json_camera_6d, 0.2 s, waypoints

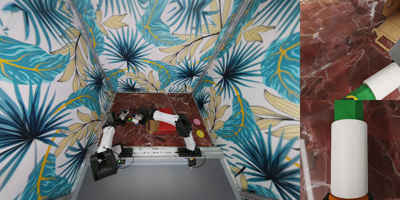R -101 217 845, -50 46 73, 19 -77 61, 33. L -212 172 815, 53 -12 84, 76 52 -40, 0. Camera 890, 2 -63 -78
{"right": {"position": [-0.101, 0.217, 0.845], "rotation": [-0.845, -0.445, -0.296, 0.190, -0.768, 0.612], "gripper": 0.033}, "left": {"position": [-0.212, 0.172, 0.815], "rotation": [0.386, -0.849, -0.361, 0.757, 0.516, -0.402], "gripper": 0.000}}

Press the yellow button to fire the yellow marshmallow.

{"right": {"position": [-0.101, 0.217, 0.845], "rotation": [-0.845, -0.445, -0.296, 0.190, -0.768, 0.612], "gripper": 0.000}, "left": {"position": [-0.213, 0.178, 0.822], "rotation": [0.385, -0.850, -0.359, 0.757, 0.514, -0.404], "gripper": 0.000}}
